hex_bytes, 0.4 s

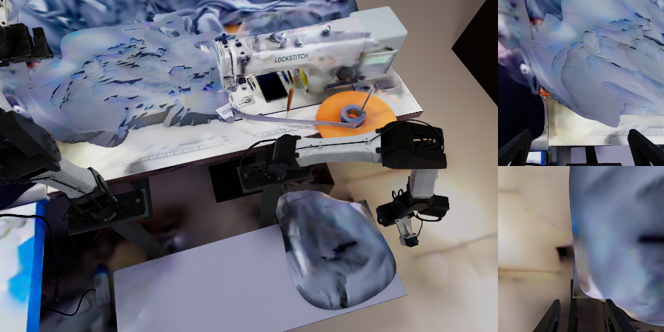R 477 1035 339, 1 100 2, -96 2 -29, 44. L -503 502 545, -12 87 48, 97 0 24, 95. Camera 1145, 0 88 47, 100 0 0

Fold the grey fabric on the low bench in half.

7FC8008017FE8067EF8A1800800800800800800000
